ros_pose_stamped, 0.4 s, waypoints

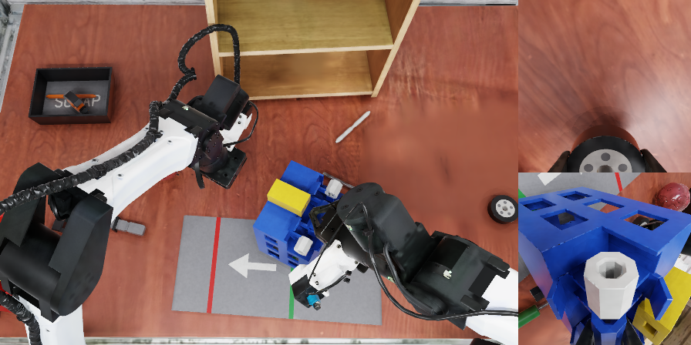R 228 -74 163, 51 42 -75, 38 67 64, 20. L 363 89 36, 18 -10 -98, -51 -86 0, 51. Camera 22 22 855, 37 0 -93, 0 -100 0
right_pose: {position: {x: 0.2285, y: -0.0738, z: 0.1632}, orientation: {x: 0.281, y: 0.891, z: 0.298, w: 0.195}}
right_gripper: {position: 0.0200}
left_pose: {position: {x: 0.3629, y: 0.0893, z: 0.0364}, orientation: {x: 0.960, y: -0.262, z: 0.100, w: 0.027}}
left_gripper: {position: 0.0514}

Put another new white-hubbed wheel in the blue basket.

right_pose: {position: {x: 0.2214, y: -0.0399, z: 0.1700}, orientation: {x: 0.224, y: 0.889, z: 0.348, w: 0.194}}
right_gripper: {position: 0.0000}
left_pose: {position: {x: 0.3682, y: 0.0802, z: 0.0219}, orientation: {x: 0.959, y: -0.254, z: 0.121, w: 0.034}}
left_gripper: {position: 0.0099}
